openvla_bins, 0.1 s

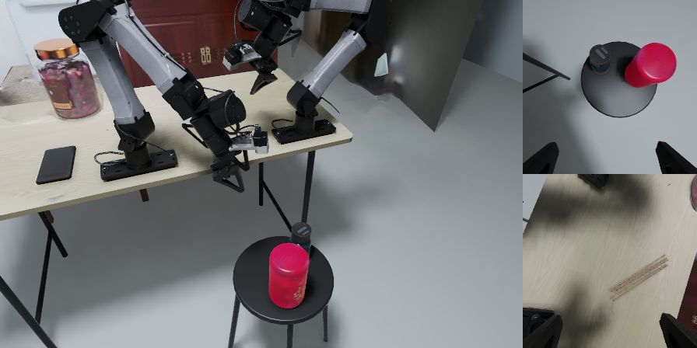R -50 -265 936, -54 59 60, -60 -77 22, 92. L -47 6 866, 50 74 45, -11 57 -81, 92. Camera 565, 0 -79 -62

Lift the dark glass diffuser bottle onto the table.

128 133 126 131 122 123 255 130 138 125 129 135 132 255
